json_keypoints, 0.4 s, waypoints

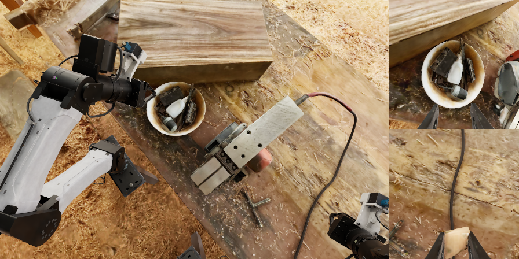R 405 -310 133, 36 14 -92, 34 -94 -1, 29. L 209 294 201, 58 -3 -81, 40 -86 32, 42. Camera 130 -3 748, 20 22 -95, 78 -63 2
{"right": {"points": [361.6, -326.0, 244.1, 396.7, -286.5, 133.6, 413.4, -332.7, 133.4]}, "left": {"points": [138.9, 297.6, 298.5, 221.3, 267.7, 211.0, 196.4, 320.3, 191.2]}}

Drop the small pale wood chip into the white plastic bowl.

{"right": {"points": [319.1, -206.5, 305.0, 346.1, -147.8, 201.4, 380.1, -177.5, 203.3]}, "left": {"points": [80.8, 309.8, 209.0, 182.6, 295.4, 141.4, 150.4, 325.1, 108.7]}}
